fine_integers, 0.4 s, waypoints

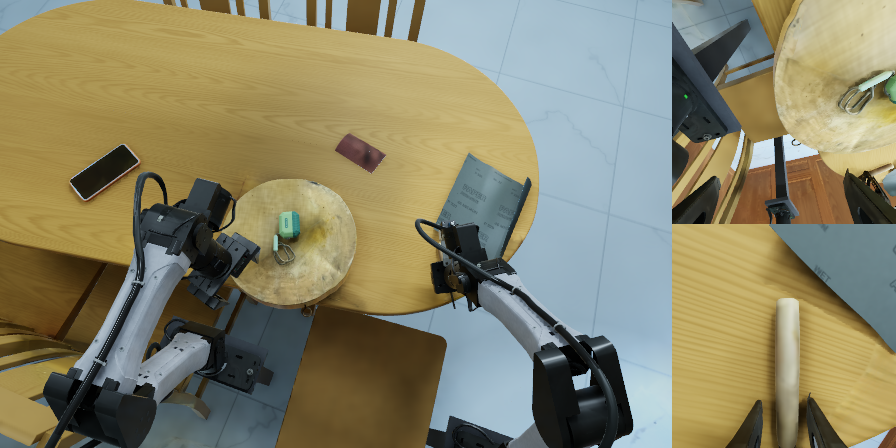R 335 -114 15, 30 9 -95, 45 -89 6, 30. L 144 277 162, 3 -23 -97, 96 -25 9, 87. Camera -4 32 967, 36 12 -92, 32 -95 0
33536,-11413,1550,-29982,-7212,-4949,2967,14443,27718,16191,23286,17770,-1747,8734

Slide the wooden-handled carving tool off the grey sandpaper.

33194,-9620,2417,-30353,-7857,-601,3086,14486,27730,16257,23332,17709,-1718,8736
